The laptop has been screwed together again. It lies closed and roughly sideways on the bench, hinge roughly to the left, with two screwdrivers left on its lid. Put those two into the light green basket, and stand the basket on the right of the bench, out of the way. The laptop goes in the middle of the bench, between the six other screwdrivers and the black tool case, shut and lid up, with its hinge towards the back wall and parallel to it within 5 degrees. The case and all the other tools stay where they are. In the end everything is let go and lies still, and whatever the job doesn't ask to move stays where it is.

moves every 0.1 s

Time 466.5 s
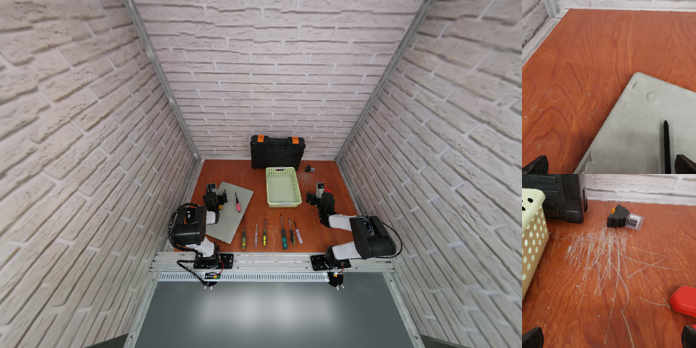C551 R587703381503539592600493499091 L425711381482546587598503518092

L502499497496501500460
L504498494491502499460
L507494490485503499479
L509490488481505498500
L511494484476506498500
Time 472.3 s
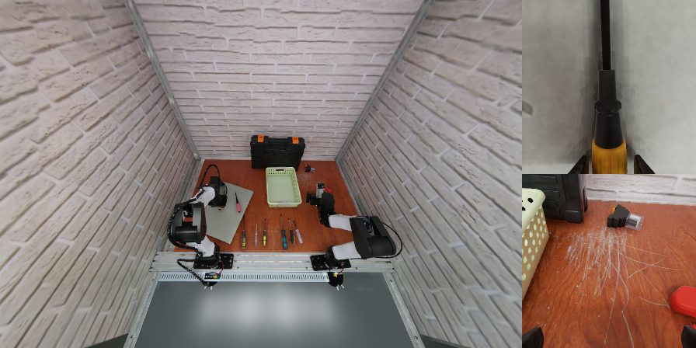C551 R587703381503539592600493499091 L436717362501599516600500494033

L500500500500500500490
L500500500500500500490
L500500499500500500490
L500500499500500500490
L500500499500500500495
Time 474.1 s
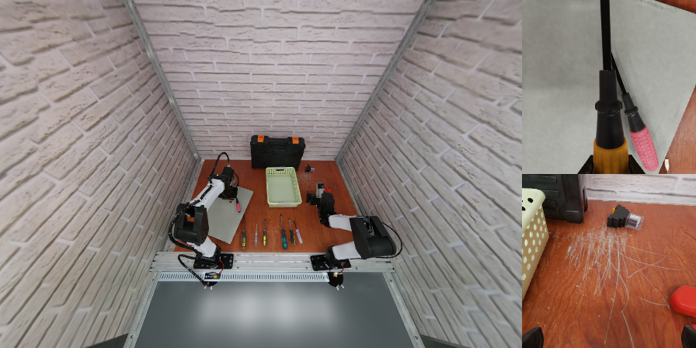C551 R587703381503539592600493499091 L455700367505598519600496493022

L525482506501496500500
L530488508501496500500
L540488511502497499500
L532488511503498499500
L531490512504497499500
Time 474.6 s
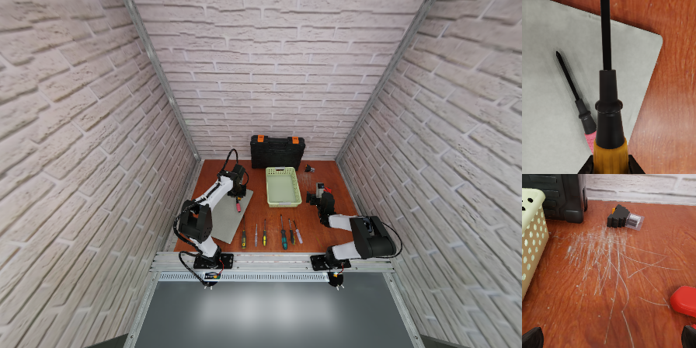C551 R587703381503539592600493499091 L468697368508598519600493495022

L533492513504497499500
L541493516505497499500
L534493514505498499500
L534492516506497498500
L535491518507496498500
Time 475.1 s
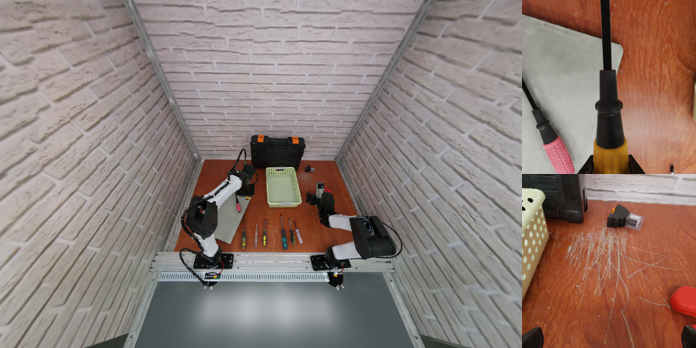C551 R587703381503539592600493499091 L480697371509598520600491497022

L543491521507496498500
L537492517507498498500
L536492517507498498500
L536492517507497498500
L544491521507497497500
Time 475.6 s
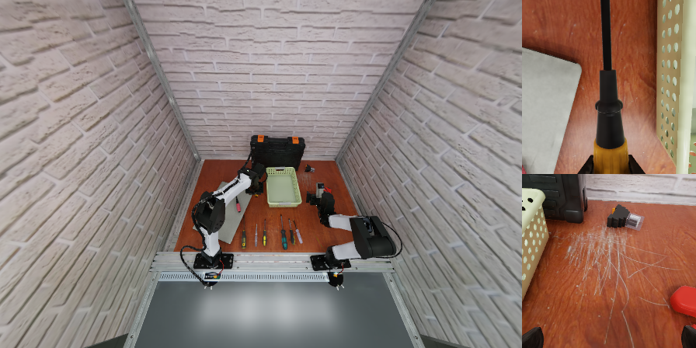C551 R587703381503539592600493499091 L494697375512596524599488498022

L537492516506498498500
L537493515506498498500
L537492516507497498500
L544492518507497498500
L535494513506498498500
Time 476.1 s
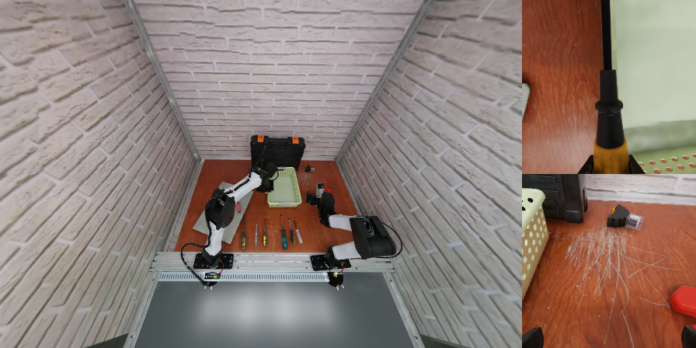C551 R587703381503539592600493499091 L510697379516595528599484499022

L534498512505498499500
L534502513505497499500
L543503517506497499500
L534503511505498499500
L532508509505499500500
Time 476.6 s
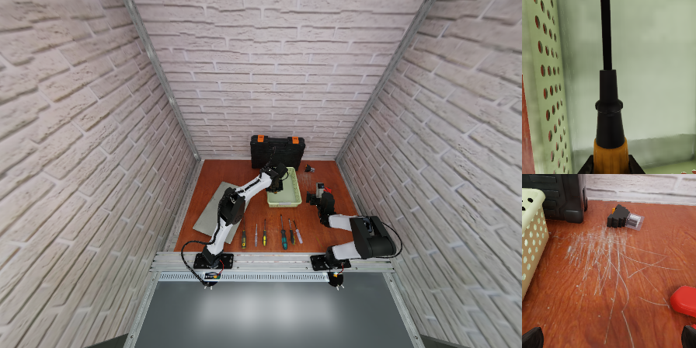C551 R587703381503539592600493499091 L523701382517594530598482500022

L531511510505498500500
L537515515506498499500
L531512511505499499500
L529515509504499500500
L526513511505499499500
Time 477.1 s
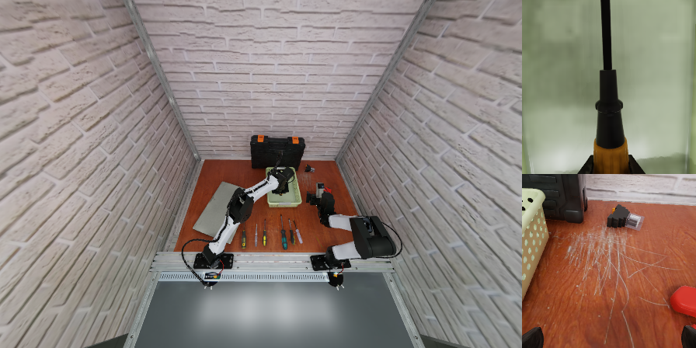C551 R587703381503539592600493499091 L532708384517594530598482500022

L526513512505499499500
L522515508504499500500
L520512507504499500500
L517508507505500500500
L515505507505500500500
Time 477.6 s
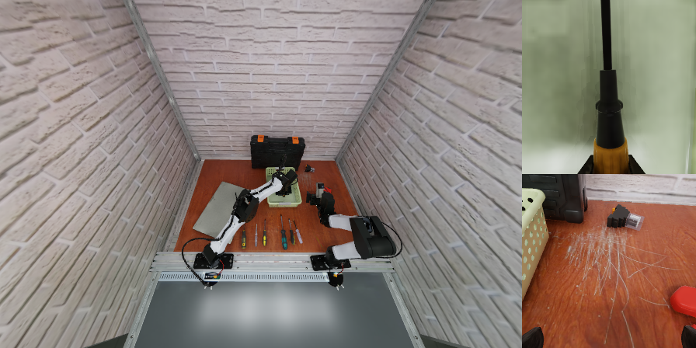C551 R587703381503539592600493499091 L538716386517594530598482501022

L513502507505500500500
L512502506505500499500
L510502505505500500500
L510504504505500500500
L509508503504500501500
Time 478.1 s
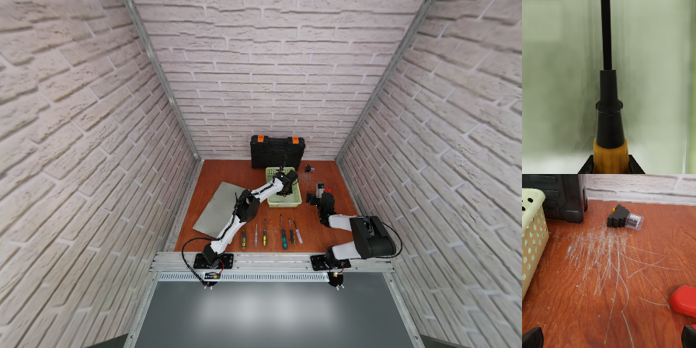C551 R587703381503539592600493499091 L540717388518593532598481501022

L508509502504500501500
L506509502503500501500
L505506501503500501500
L506503502503500501500
L505503502503500501500
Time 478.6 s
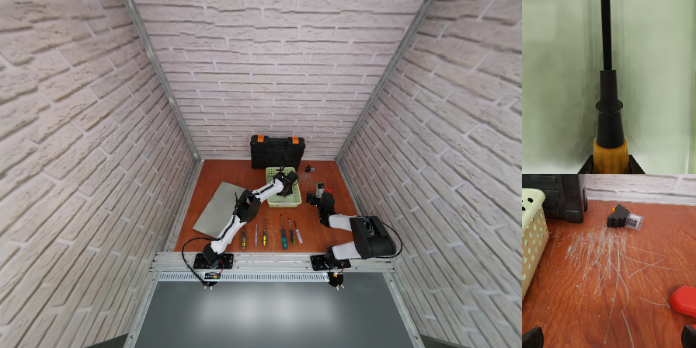C551 R587703381503539592600493499091 L541719388518593532598480501022

L505502501503500501523
L505502501503500501523
L503503501502500502514
L498504501
L497504500
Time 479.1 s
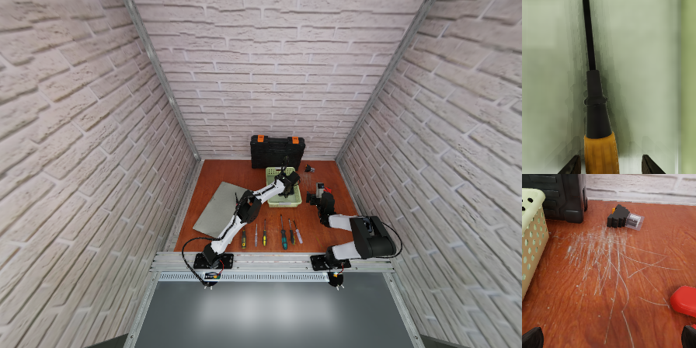C551 R587703381503539592600493499091 L543719389518591536598480500044

L496504498
L496504497
L496504498
L497504498
L497504498
L497504498
L498503498
L498503498
L498503498
L498503499
L498503498
L498503498
L498503498
L498503498
L498503498
L498503498
L498503498
L498503498
L498503498
L491492496
L484480493498499501500
L472462487497498502500
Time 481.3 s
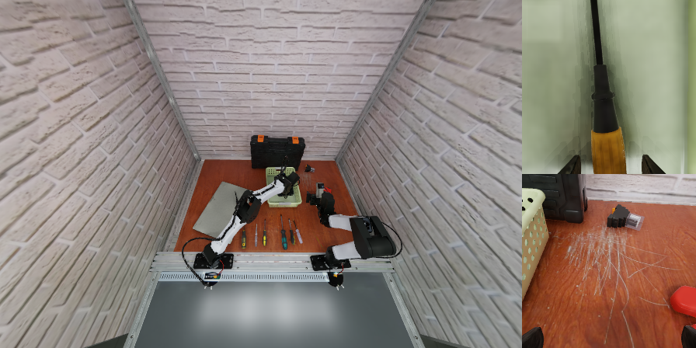C551 R587703381503539592600493499091 L540719387516593534599483501044

L465444486497497502500
L462425488498496499500
L477426499503497494500
L480416500506497491500
L475418495505497492500
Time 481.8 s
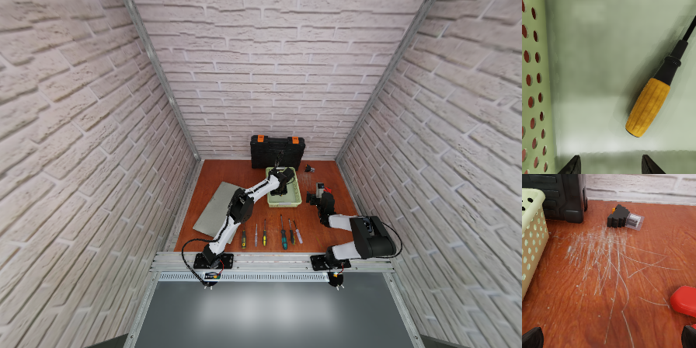C551 R587703381503539592600493499091 L527708381506596526600492506044

L466418490503496494500
L475431495504497493508
L474442495504496493508
L474452493504496493505
L469456490503496494500
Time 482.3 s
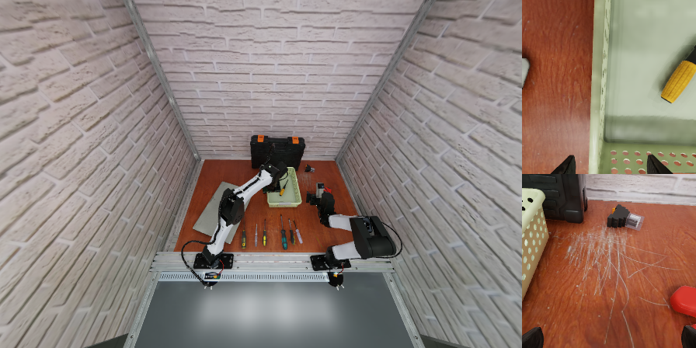C551 R587703381503539592600493499091 L512695375500598521599497511052

L479456496505497493500
L478457497507496492500
L475464495506496492500
L468468492505496493500
L479466500507497492500
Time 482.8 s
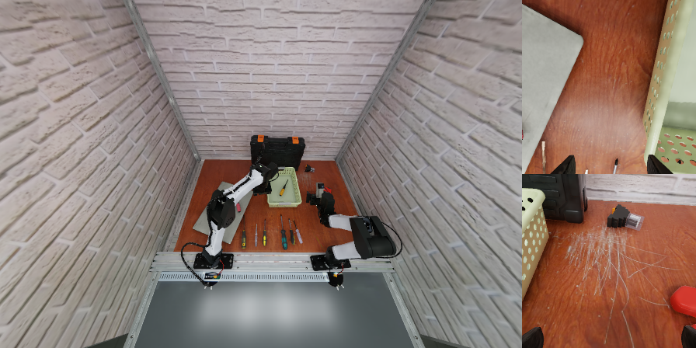C551 R587703381503539592600493499091 L498692369495599515598502518052

L480470500508497492500
L478476497508498492500
L470482494507498493500
L481477502509498492500
L484480506511499491500
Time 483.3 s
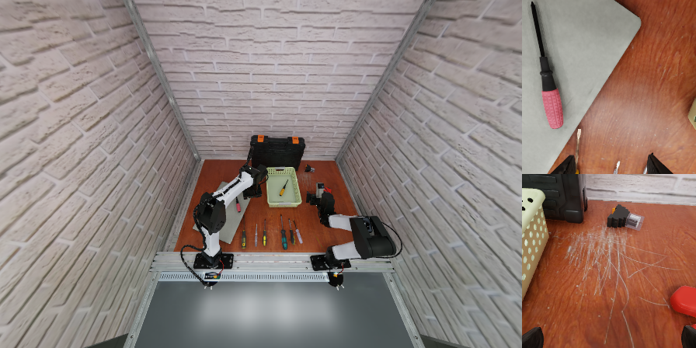C551 R587703381503539592600493499091 L484693364491599510597506523052

L484486504511500491500
L476493500509499492500
L485487507511499492500
L489489510512500491500
L491492510513501491500
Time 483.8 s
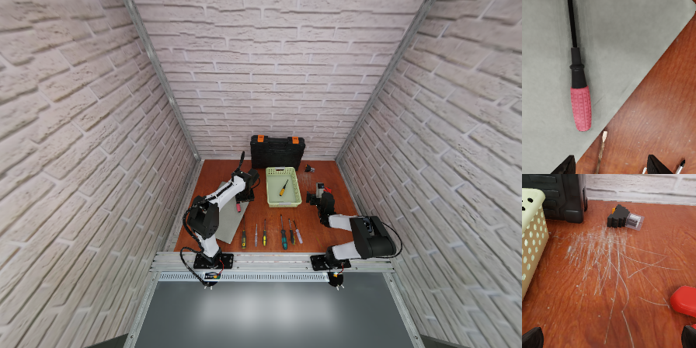C551 R587703381503539592600493499091 L473699358490599506596508526052

L487496507512501492500
L489493511513500492500
L497487516514501491500
L500486517514502491500
L502485517513502492500
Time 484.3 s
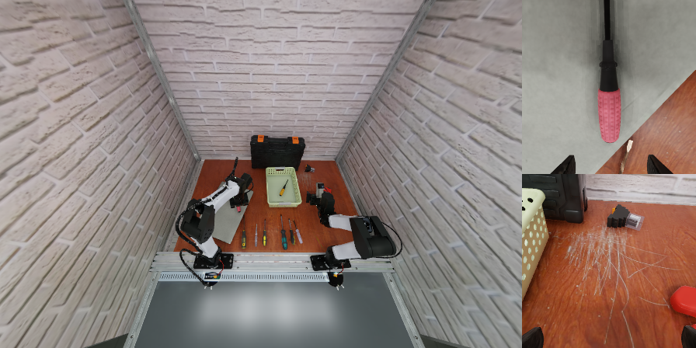C551 R587703381503539592600493499091 L465704355489599505596509527052

L502485516513501492500
L502485516513501492500
L502484516513501492500
L503484516513501493500
L503483517513501493500
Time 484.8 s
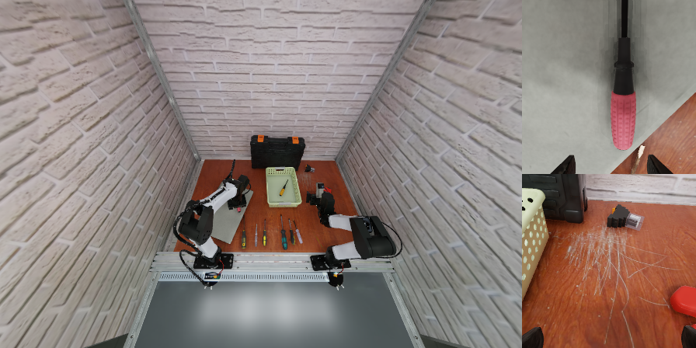C551 R587703381503539592600493499091 L463707354490599505596509527052

L504484517513501493500
L505482518513501493500
L507480519513501493500
L508479519513501493500
L508479519513501493500
L508479519513501493500
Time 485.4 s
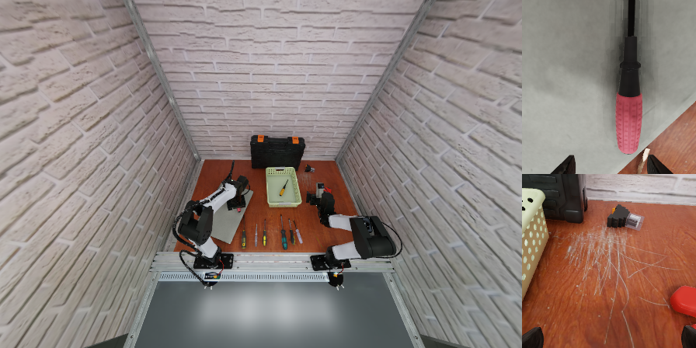C551 R587703381503539592600493499091 L462708354490599505596508527052

L508479519513501493500
L507481516511501494500
L506487512508501495500
L504493508504500497500
L503496506
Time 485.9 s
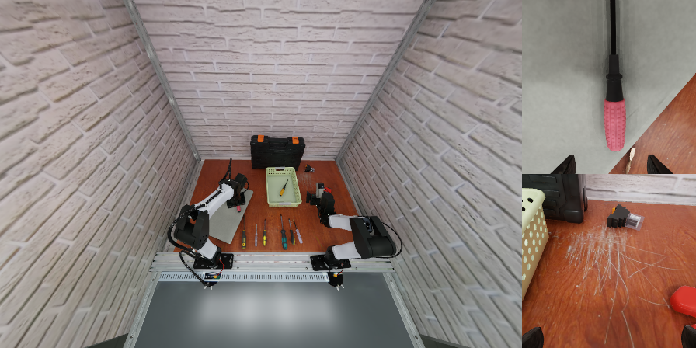C551 R587703381503539592600493499091 L463703357495599514596501527052

L502497503
L501498502
hold
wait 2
L500512500
L500522500
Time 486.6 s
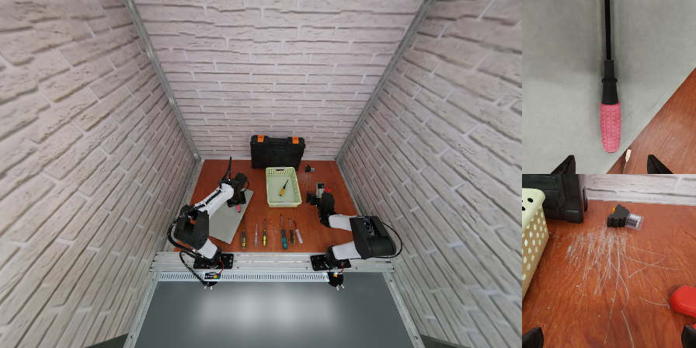C551 R587703381503539592600493499091 L464703358497599517596499527052

L499524500
L498528498
L499527499
L499527498
L499525498
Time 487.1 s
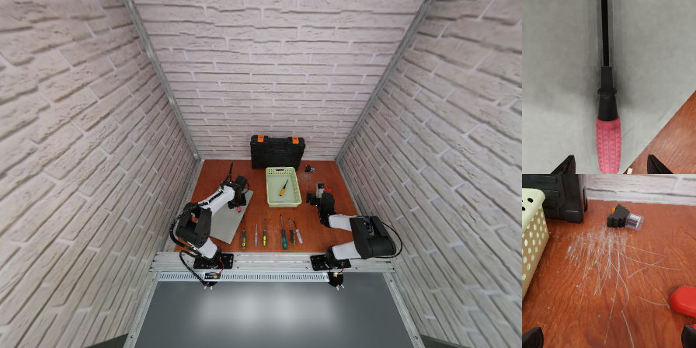C551 R587703381503539592600493499091 L464709359497599517596499527052

L498522497
L498518497
L498517496
L497518496
L497520496497499501500
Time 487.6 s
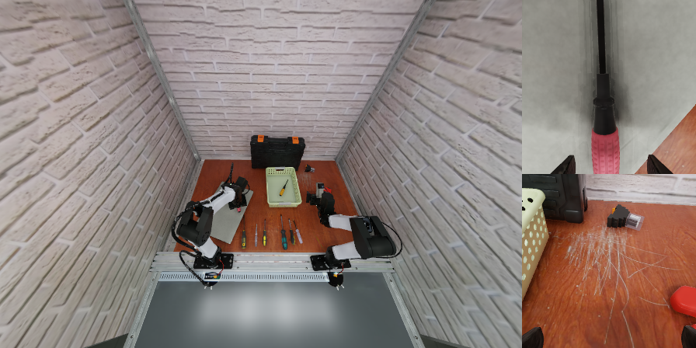C551 R587703381503539592600493499091 L464712360497598518596498527052

L497520495497499501500
L497517495497499501500
L497513494497500501500
L497511494497500501500
L497511493496500502500
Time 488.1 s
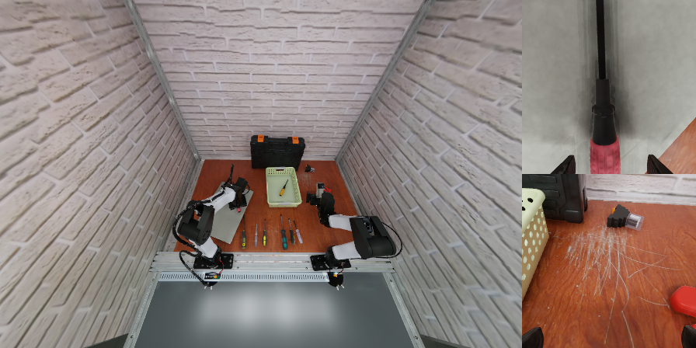C551 R587703381503539592600493499091 L464714360497598518596497527052

L497512493496500502500
L497510493497500502500
L498506495498500501495
L499502498499500500495
L500499501500500500490
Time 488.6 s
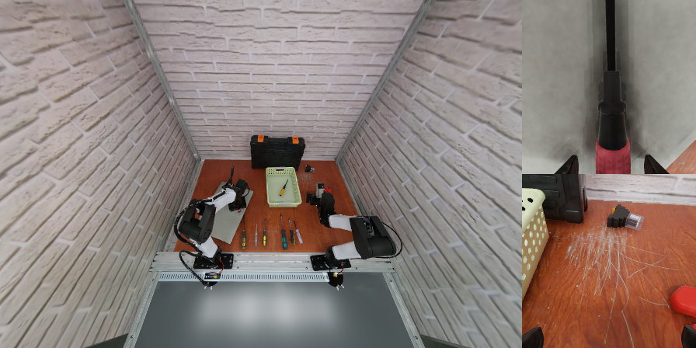C551 R587703381503539592600493499091 L463717358496599515596500528048

L500499501500500500490
L500499501500500500490
L500499501500500500490
L500499501500500500490
L500499501500500500490
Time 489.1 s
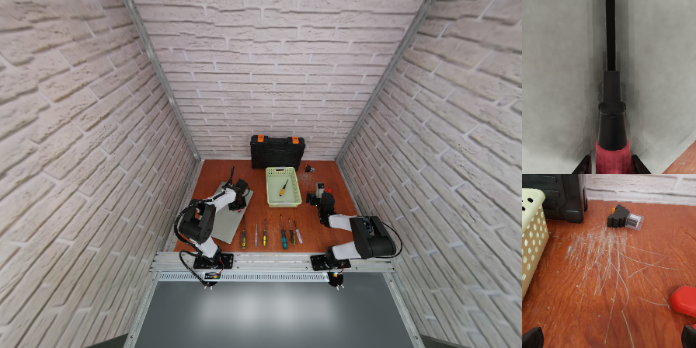C551 R587703381503539592600493499091 L463717358496599515596500528027

L500499501501500500490
L500499501501500500490
L500499501501500500490
L500499501501500500495
L500499501501500500495
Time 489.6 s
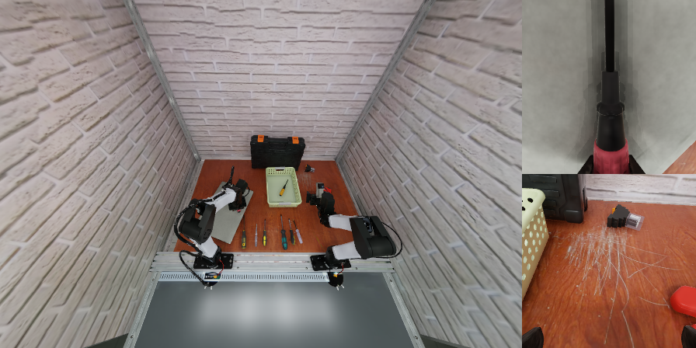C551 R587703381503539592600493499091 L463717358496599515596500528022

L500499501501500500495
L500499501501500500505
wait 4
L505487502
L511474505
L523456510501502500500
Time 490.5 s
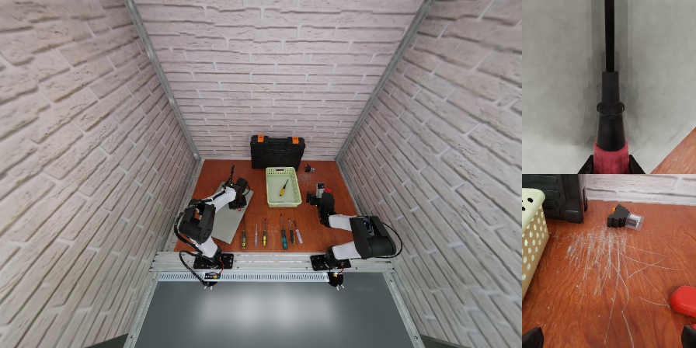C551 R587703381503539592600493499091 L464715359496599515596500528022

L532445513501503500500
L536454510500504500500
L534470506497503502500
L530485502494503503500
L520495498494501504500
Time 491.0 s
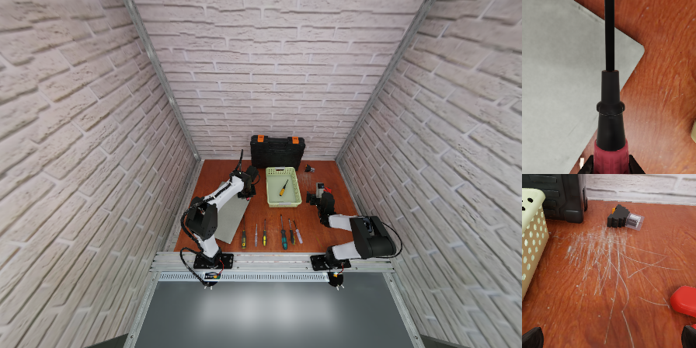C551 R587703381503539592600493499091 L480696368501598522598495521022

L523496502496502502500
L529498506498503502500
L538498512499505501500
L530500508500504501500
L530502508500504501500
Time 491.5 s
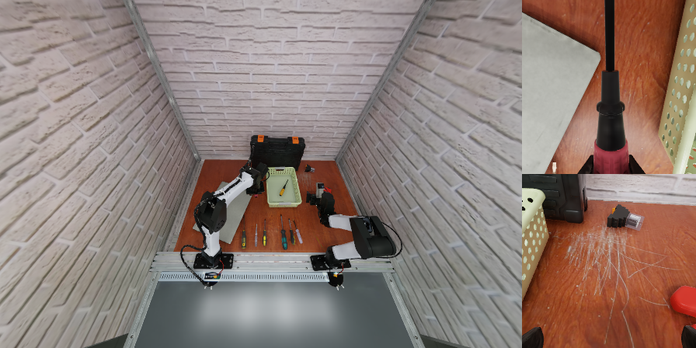C551 R587703381503539592600493499091 L491695372502598521599495515022

L531502510500504501500
L541502516501505500500
L532503510500504500500
L530507508500504501500
L532508509500504501500
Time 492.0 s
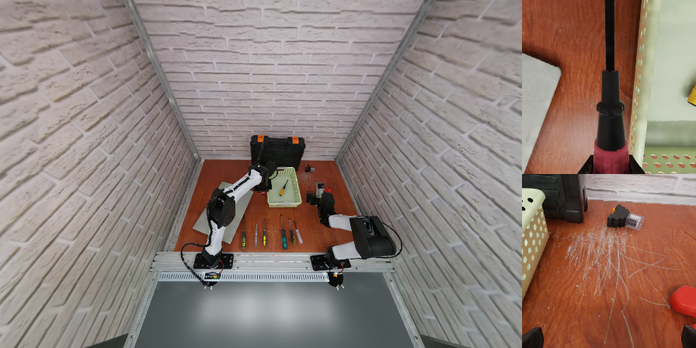C551 R587703381503539592600493499091 L504695378505597523599493509022

L540510514501505501500
L532511508500504501500
L528518506499503502500
L526523506499502502500
L533527512500503501500
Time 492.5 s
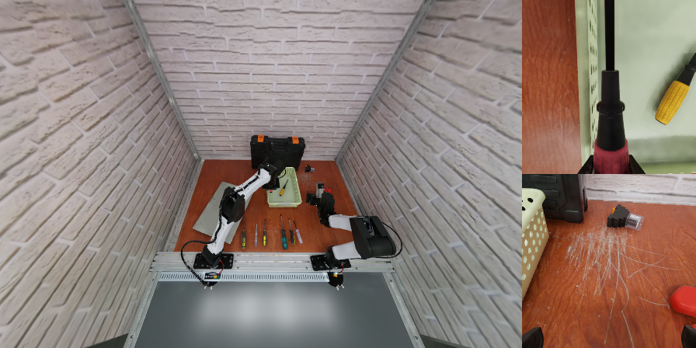C551 R587703381503539592600493499091 L516699384506597525600492504022

L526524506
L523527504
L519527503
L521527507
L520527506
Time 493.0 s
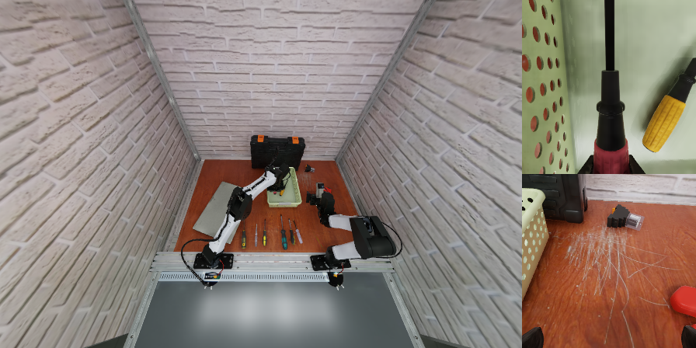C551 R587703381503539592600493499091 L523709386506597523600493502022

L518524504
L515520502
L513516502
L511513502
L509513502
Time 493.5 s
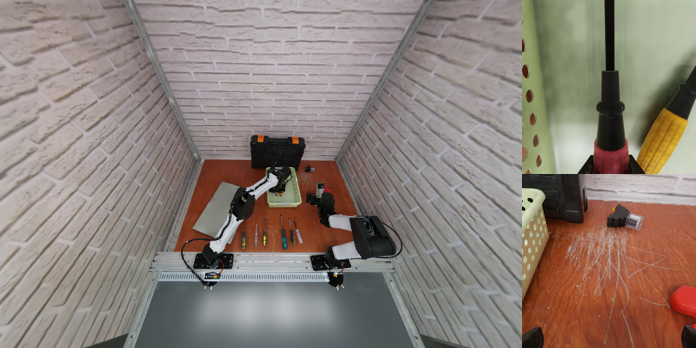C551 R587703381503539592600493499091 L526714387506597524600493502022

L508515500
L508517499
L507519499
L506520497
L505519496
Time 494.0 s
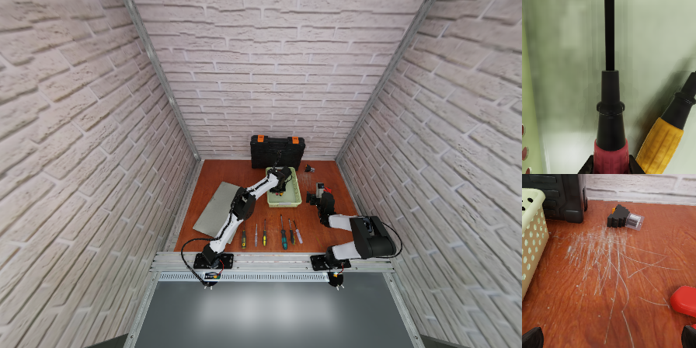C551 R587703381503539592600493499091 L527716389508596525600492502022

L504517495498500502500
L504515495
L504513495
L504513495499500502522
L503511495499500502522
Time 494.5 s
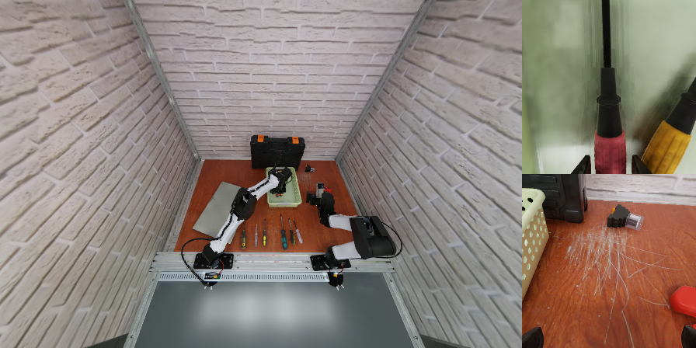C551 R587703381503539592600493499091 L527718388507597525600493502036

L502508497499500502514
L500504499
L498501500
L498500501
hold
hold
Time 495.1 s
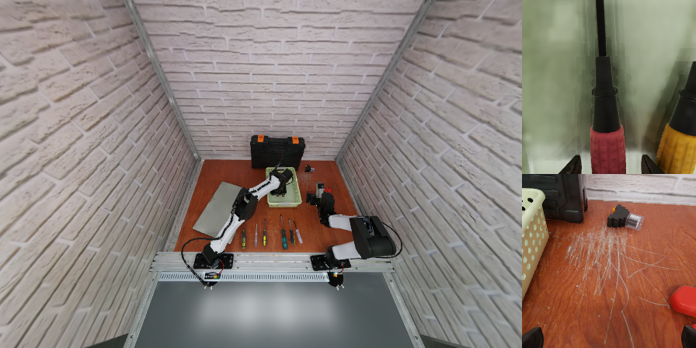C551 R587703381503539592600493499091 L528720387506597524600494502043

hold
hold
L499485500502500498500
L500471500504500496500
L500457500507500494500
L500442501509500492500
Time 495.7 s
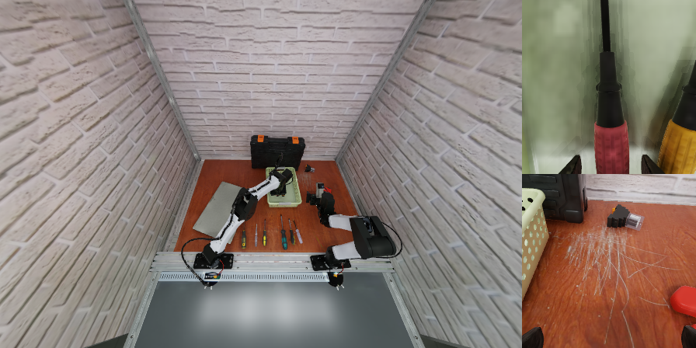C551 R587703381503539592600493499091 L528719387505597524600494502043

L502429503512500490500
L504436505511500490500
L499441501510501491500
L495445498509501492500
L491443496509501492500
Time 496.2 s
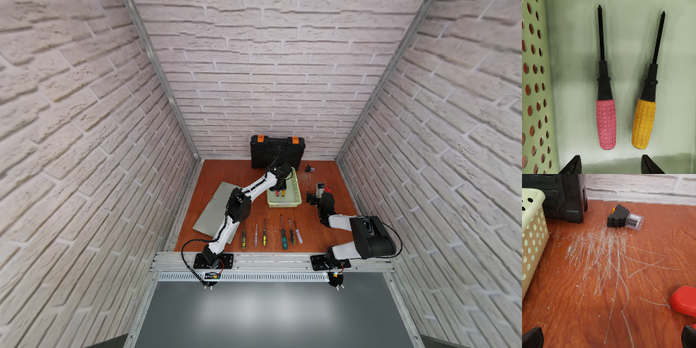C551 R587703381503539592600493499091 L527703387512594532599487502043

L495447498509501492500
R497491500 L487451493509502494500
R495482500 L478458488507503496500
R494473501499500500500 L468461483506504498500
R495474503 L477463491507504497500
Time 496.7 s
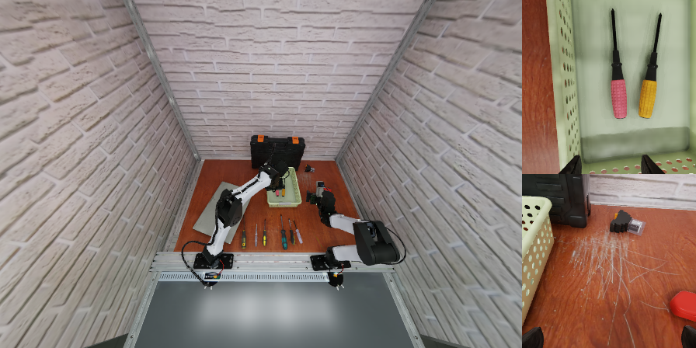C551 R585698381502538592600493501091 L519691381514593535599485499043

R485480503496502500500 L474468492507504497495
R474489500491503500500 L471476488505504498495
R464487500489503500500 L463483481503505501490
R477488499492505500500 L473481487504504499490
R480494499491507499500 L474479488505505499490
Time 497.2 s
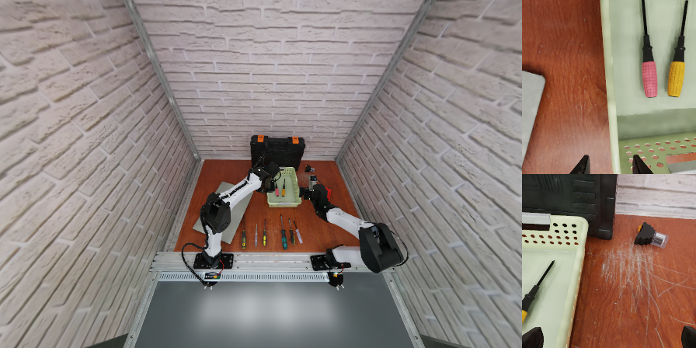C551 R572690384499543590600494504091 L508688375512593534599489497031

R477502498490507499500 L472481486504505499490
R467503500489506498500 L464485481503505501490
R474505500491505499500 L471484485503504499490
R477506499490507498500 L472484484503505499490
R476506499490508498500 L470486481503506500492
